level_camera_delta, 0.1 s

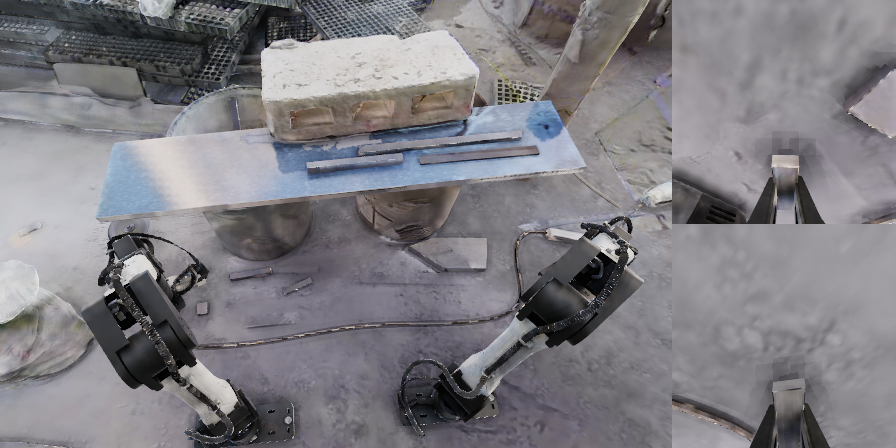R 481 895 342, -2 100 0, 48 1 -88, 16. L -421 896 327, -15 99 3, 67 12 -73, 12. Camera 920, -2 85 53, 100 2 0

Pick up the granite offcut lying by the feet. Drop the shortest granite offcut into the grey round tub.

R457432495511490502484 L525430484537494502488
